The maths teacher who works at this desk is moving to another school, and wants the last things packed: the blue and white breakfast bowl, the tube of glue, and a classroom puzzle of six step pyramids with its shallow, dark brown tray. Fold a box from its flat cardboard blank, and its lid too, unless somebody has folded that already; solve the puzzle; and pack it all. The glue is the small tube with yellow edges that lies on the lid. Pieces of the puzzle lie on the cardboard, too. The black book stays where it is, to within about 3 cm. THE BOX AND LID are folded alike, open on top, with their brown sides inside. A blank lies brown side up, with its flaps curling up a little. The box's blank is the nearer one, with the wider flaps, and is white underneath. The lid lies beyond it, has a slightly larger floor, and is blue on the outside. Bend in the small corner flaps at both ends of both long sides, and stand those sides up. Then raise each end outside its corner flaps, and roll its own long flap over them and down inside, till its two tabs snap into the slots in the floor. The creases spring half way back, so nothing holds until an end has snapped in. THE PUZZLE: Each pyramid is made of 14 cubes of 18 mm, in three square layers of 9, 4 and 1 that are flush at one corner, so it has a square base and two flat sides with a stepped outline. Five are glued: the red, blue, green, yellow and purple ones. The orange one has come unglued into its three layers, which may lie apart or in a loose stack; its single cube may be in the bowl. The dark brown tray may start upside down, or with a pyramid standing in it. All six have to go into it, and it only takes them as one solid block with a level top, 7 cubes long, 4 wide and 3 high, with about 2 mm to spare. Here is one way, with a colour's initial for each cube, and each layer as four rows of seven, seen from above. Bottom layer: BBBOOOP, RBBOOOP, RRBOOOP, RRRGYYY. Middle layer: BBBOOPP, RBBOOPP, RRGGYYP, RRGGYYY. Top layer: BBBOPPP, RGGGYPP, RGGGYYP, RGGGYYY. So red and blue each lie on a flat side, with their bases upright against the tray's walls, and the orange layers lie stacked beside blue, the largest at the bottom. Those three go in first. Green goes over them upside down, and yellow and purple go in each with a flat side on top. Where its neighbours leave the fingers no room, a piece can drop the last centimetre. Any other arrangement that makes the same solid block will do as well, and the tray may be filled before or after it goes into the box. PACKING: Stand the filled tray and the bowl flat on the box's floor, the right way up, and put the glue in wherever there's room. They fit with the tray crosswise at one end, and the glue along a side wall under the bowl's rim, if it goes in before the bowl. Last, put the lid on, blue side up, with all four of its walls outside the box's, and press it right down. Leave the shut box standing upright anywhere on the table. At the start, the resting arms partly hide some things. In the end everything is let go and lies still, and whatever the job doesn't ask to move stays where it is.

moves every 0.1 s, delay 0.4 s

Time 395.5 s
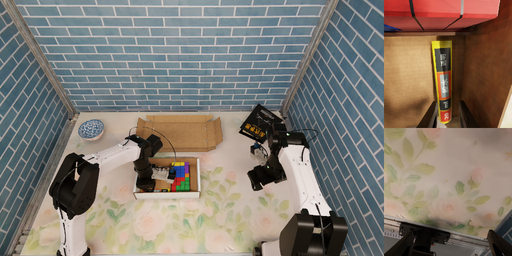C550 R563685341500600500593500536088 L458713349512597480504479402027

L461461517500488506500
L447478536505481507500
L439492550510476508500
L434500558512473508500
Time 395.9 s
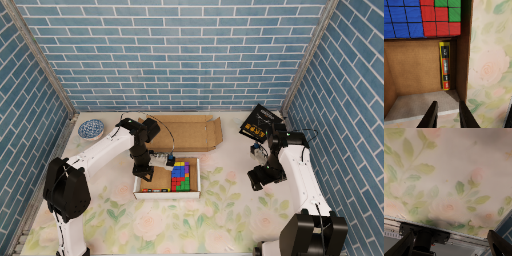C550 R563685341500600500593500536088 L458695352514598483503483402027

L434502563513471508500
L436500567515471508505
L436499568516471508505
L435498567517471508505
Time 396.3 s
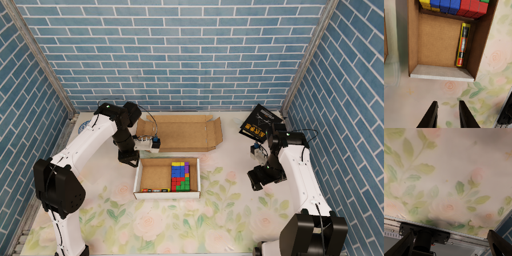C550 R563685341500600500593500536088 L440686364513599494527490404027

L434498567517470508500
L433498566516470508500
L433499566516469508500
L434501564517470508500
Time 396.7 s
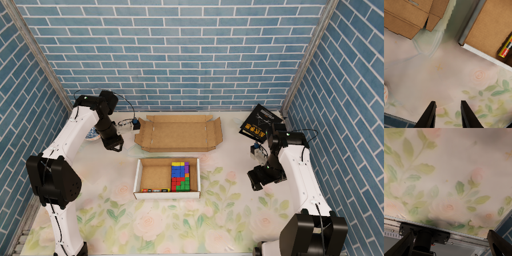C550 R563685341500600500593500536088 L422686380507599508551503414032

L436504560519471508500
L451519545512478506500
L465532534506485505500
L479526524504491503500
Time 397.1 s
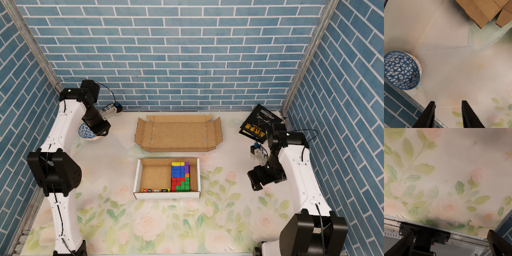C550 R563685341500600500593500536088 L401685402495597525575520437034

L487516517503494503500
L491504511504497503500
L494502508503499503500
L494502508503499503500
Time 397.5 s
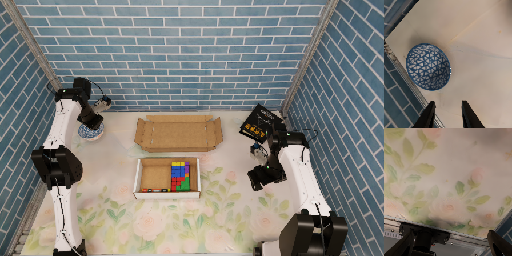C550 R563685341500600500593500536088 L390693411487595528583525451034

L494502507503499503500
L492501507503498503500
L492500507503498502500
L492497507504498502500
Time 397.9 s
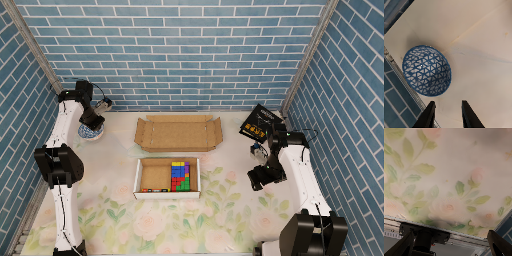C550 R563685341500600500593500536088 L390694411487595528584526451034

L492497507504498503500
L492497507504498503500
L492497507504498503500
L492496507504498503500
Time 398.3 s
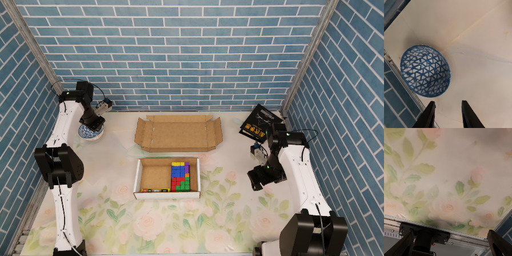C550 R563685341500600500593500536088 L390695411487595528584525451034

L492496507504498503500
L492495507504498503500
L492495507504498502500
L492496507504498502500
L492495507504498503500
L492495507504498503500
L492495507504498503500
L492495507504498503500
L492495507504498503500
L492495507504498503500
L492495507504498503500
L492495507504498502500
L493496506503499502500
L496496505503499501500
L497496505
L497496505
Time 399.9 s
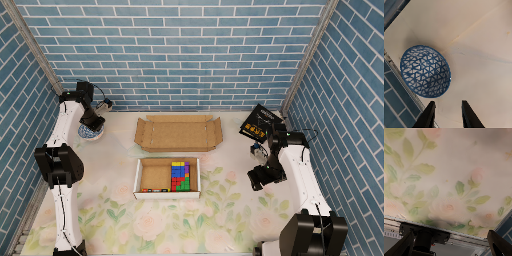C550 R563685341500600500593500536088 L390695412487595528583526452034

L497496504
L497497504
L495510505503499501500
L494523506503499501500
L494530507503499501500
L494522513507499501500
L493515516509500501500
L493515516508500501500
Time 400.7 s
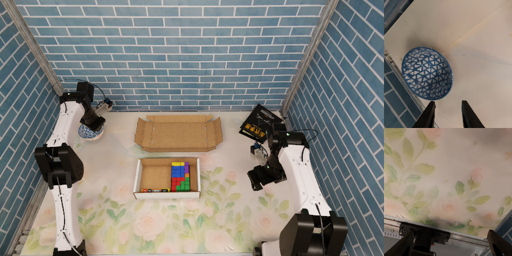C550 R563685341500600500593500536088 L390700411486596526584525451034

L492512514507500501500
L493513512505500501500
L493510509504500501500
L494507506
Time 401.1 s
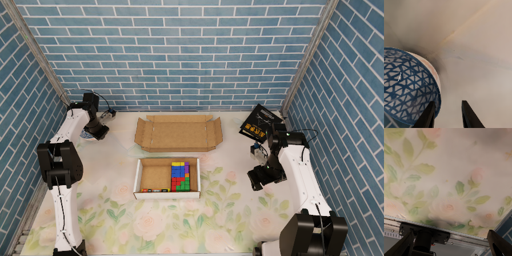C550 R563685341500600500593500536088 L389712412486596526583526451034

L495502505
L495497506502500501500
L495496505
L495497505
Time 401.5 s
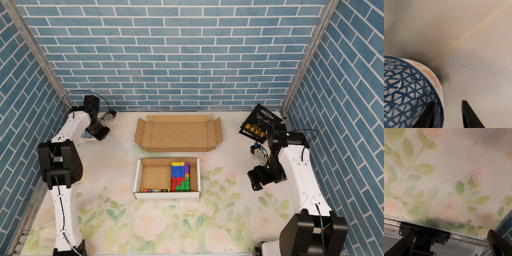C550 R563685341500600500593500536088 L389714415485594530583528453034

L495499503
L495500503
L495500503
L495500503
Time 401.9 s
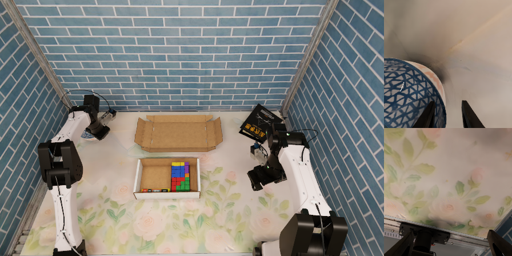C550 R563685341500600500593500536088 L389714415485594531583529453034

L495500503
L495500503
L495500503
L496500502
L496502501
L498503501
L499503501
L499503501
L500504500
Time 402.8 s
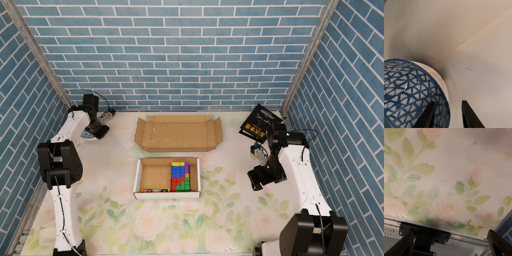C550 R563685341500600500593500536088 L388713416485594532583529453034

L500505499
L500505499
L500505499
L500505499
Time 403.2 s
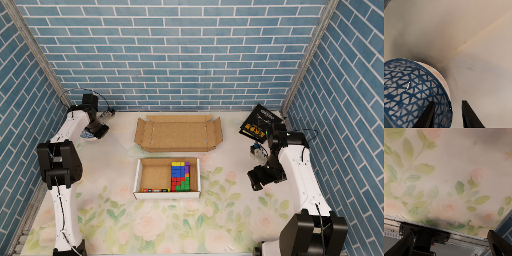C550 R563685341500600500593500536088 L388712416485593532583530453034

L500505499
L500505499
L500505499
L500504499
L500504499
L500504500
L500504499500500500491
L500504499500500500491
L500503500500500500482
L500502499500500500483
L500501499500500500486
L500502499500500500491
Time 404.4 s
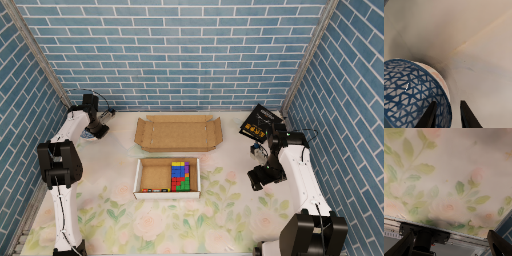C550 R563685341500600500593500536088 L388713416485593532583530453026

L500502498499500500494
L500502498499500500495
L500502498499500500495
L500502498
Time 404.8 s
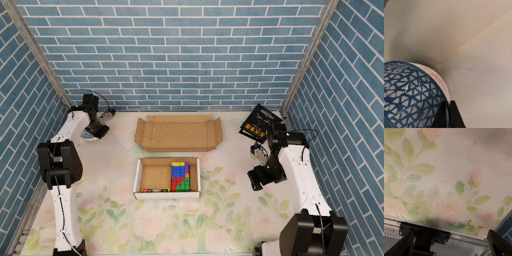C550 R563685341500600500593500536088 L388713417485593533583530453007

L500502498
L500502498
L500502498
L500502498
L500502498
L500502498
L500502498
L500502498
L500502499
L500502498
L500502499
L500502499
L500502499
L500502499
L500502499
L500502498
L500502499
L500502499
L500502499
L500501499
L500502499
L500501499
L500501499
L500501499
L502476495501499500494
L504450492502499501494
L519445480501500501494
L534444471501501501494
L550446466506503501494
L563445465510505501494
L567446465513505501494
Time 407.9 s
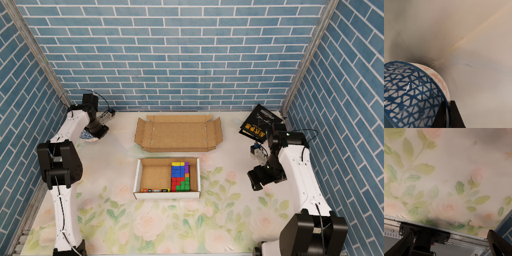C550 R563685341500600500593500536088 L388711413485595527583527451006

L564449469515503501494
L559454467514501501494
L557459462512500501494
L557461461511500500494
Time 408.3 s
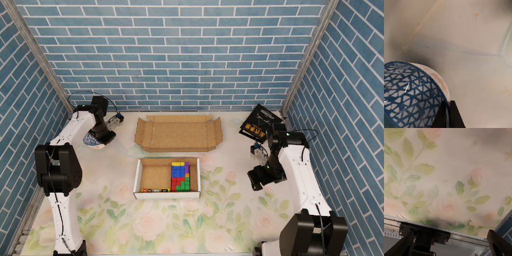C550 R563685341500600500593500536088 L407705397487597521579523443006

L557461460511500500494
L557461459511500499494
L556463458510500499494
L557460459511500498494
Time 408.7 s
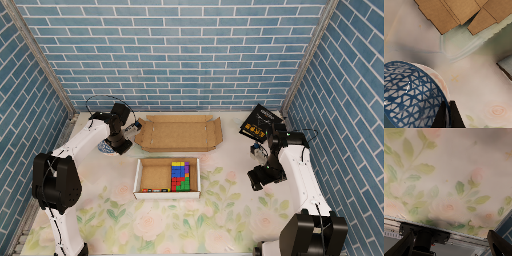C550 R563685341500600500593500536088 L425700384487596524575525439006

L558457461511499497494
L557462462510499497494
L556465464510498497494
L537490478509496498494
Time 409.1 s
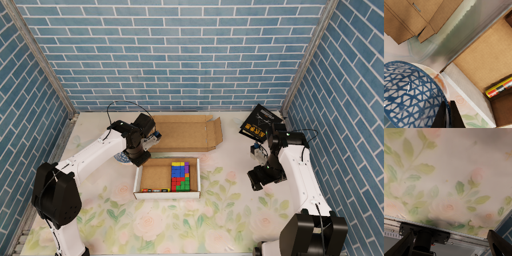C550 R563685341500600500593500536088 L449694367488596526569527433006

L519515491507495499494
L503517503506494500494
L498507509506495500494
L501490513508496497494
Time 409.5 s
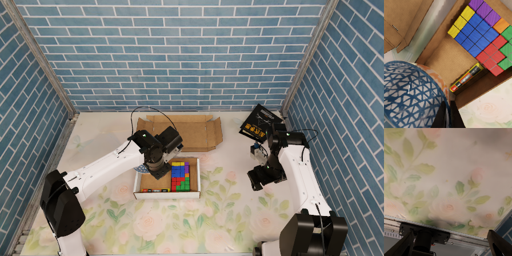C550 R563685341500600500593500536088 L468689355492595530566528430006

L500483514508497495494
L499483512507497496494
L499483510507498497494
L502483508507499497494
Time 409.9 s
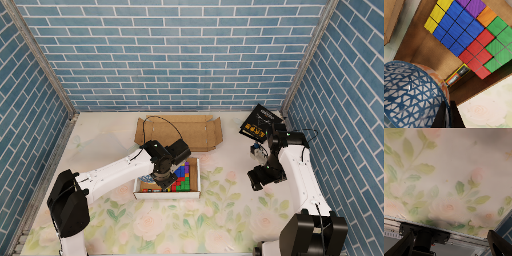C550 R563685341500600500593500536088 L470697351488596527567528431006

L503483508507499497494
L503483508507499497494
L503483508507499497494
L503483508507499497494
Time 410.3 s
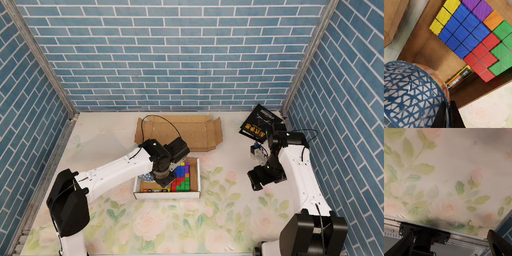C550 R563685341500600500593500536088 L469697352488595527568528432006

L503483508507499497494
L503483508507499497494
L502485506506499497494
L501488504505500497494
L501489502504500497494
L500489502504500498494
L500490501503500498494
L500491501503500498494
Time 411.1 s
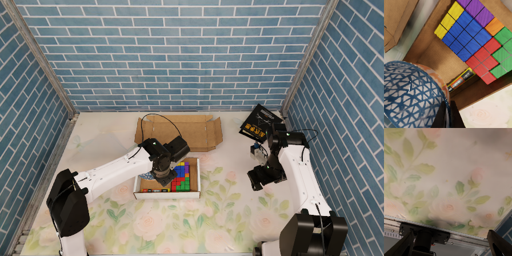C550 R563685341500600500593500536088 L469695354489595530568529433006

L500491500503500498494
L500491500503500498494
L500491500503500498494
L500491500503500498494
L500491500503500498494
L499492500
L499496500
hold
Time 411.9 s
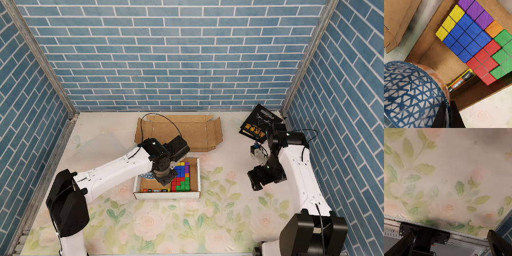C550 R563685341500600500593500536088 L469695354489594531569530434006

L499504500
L499504500
L498510501
L496516502498500501494
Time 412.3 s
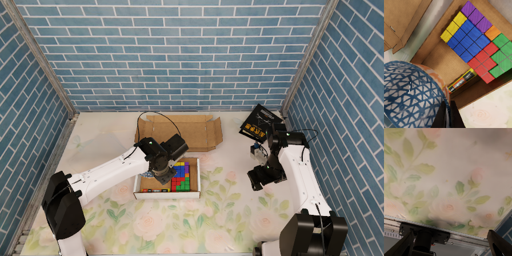C550 R563685341500600500593500536088 L469692355491594534569530435006

L496522502
L496523503
L499526502
L501528502
L502529501
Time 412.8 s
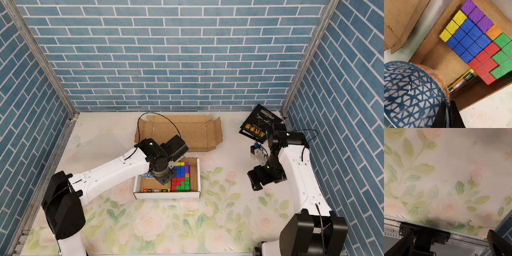C550 R563685341500600500593500536088 L469694355491594533570530435006

L502530502
L502530502
L502530501
L502528501
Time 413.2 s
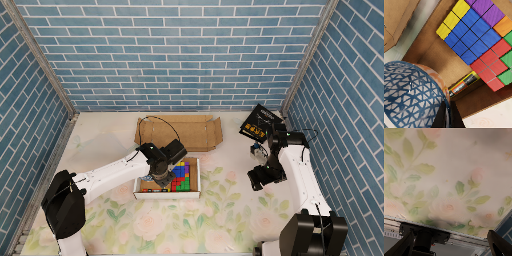C550 R563685341500600500593500536088 L468701355490594533570530435006

L502528501
L501527500497501502494
L501528500497501502494
L500524499497501502494
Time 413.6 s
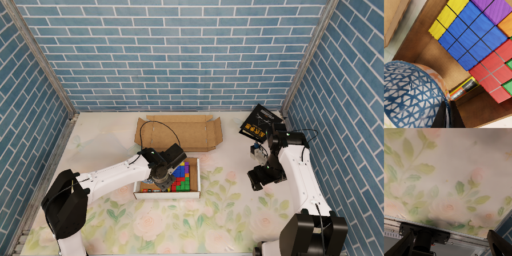C550 R563685341500600500593500536088 L468706355492594534570530436006

L499520499497501502494
L500515498497501502494
L502513498498501502494
L501513498497501502494
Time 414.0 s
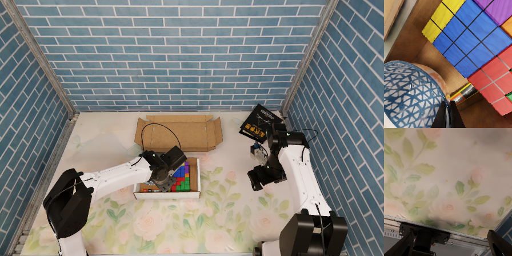C550 R563685341500600500593500536088 L469709355492593535571530436006

L500513498497501502494
L500513498497501502494
L500514498497501502494
L500514498497501503494
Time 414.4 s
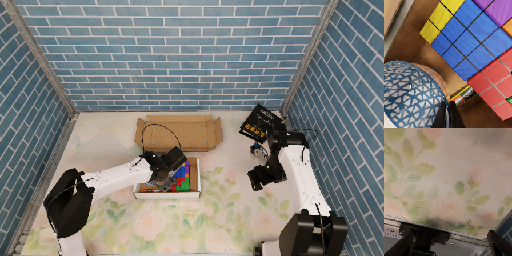C550 R563685341500600500593500536088 L469709356493593535571530436006

L500514498497501503494
L500513498497501503494
L500514498497501503494
L499513498497501503494
L499514498497501503494
L499514499497501503494
L499514498497501503494
L499514498497501503494
L500514498497501503494
L499514498497501503494
L499513498497501503494
L499514499497501503494
L499514498497501503494
L499513498497501503494
L500513498497501503494
L499514498497501503494
L499514498497501503494
L499514498497501503494
L499513498497501503494
L499514498497501503494
L499516499498501503494
L500517499498501503494
L499518499498501502494
L498519498498501503494
L498516497498501503494
L499514497498501502494
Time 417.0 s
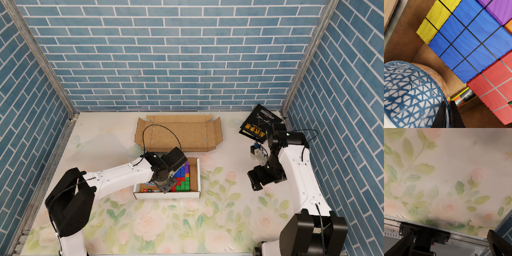C550 R563685341500600500593500536088 L469711356492593535571530436006

L498513497497501502494
L498512496497501501494
L499512496496501501494
L499512495496501501494
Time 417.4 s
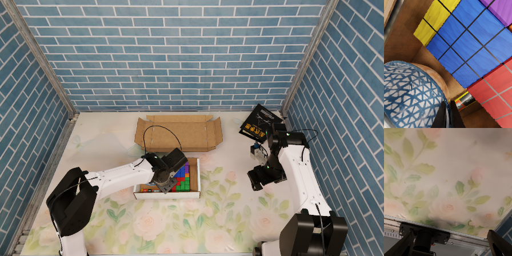C550 R563685341500600500593500536088 L469712356492593536571531436006

L499512495496501501494
L500512495496501501494
L500512495496501501494
L500512495496502501494
L500512495496501501494
L500512495496501501494
L500512495496501501494
L500512495496501501494
L500512495496502501494
L500511495496502501494
L500511495496501501494
L500511495497501501494
L500511495497501501494
L500511495496501501494
L499511496496501501494
L499511495496501501494
L500511495497501501494
L500511495497501501494
L500511495496501501494
L499511496496501501494
L499511495496501501494
L500511495497501501494
L500511495497501501494
L499511495496501501515
L499511496496501501515
L499511495496501501513
L499510494496501501500
L499510494496501501500
L499510494496501502500
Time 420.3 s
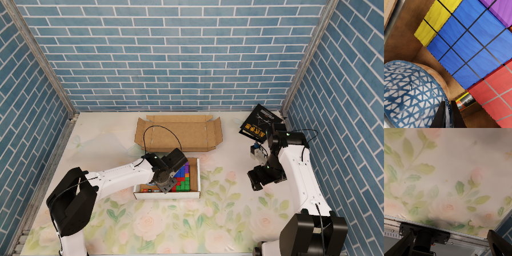C550 R563685341500600500593500536088 L469712357492593536571531436020

L499508494497501502500
L499506494497501502500
R475499509499504500491 L499502495497501502500
R451499518499508500491 L499498496497501502500
R433498526499512500482 L501480494498501501500
R431497528500518500486 L504462492499501500500
R433496528500522500482 L499449493498502499500
R433496527500523500488 L491442493497502499500
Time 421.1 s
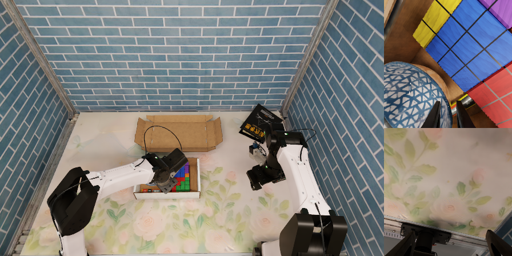C550 R556685342500600499593500538080 L469712357492593536570531436021

R433497527500523499483 L465456489492505501507
R433498525499522499488 L443474485486509503507
R438501523500521500484 L422487483481513504512
R444505520500519500489 L418492483480517503509
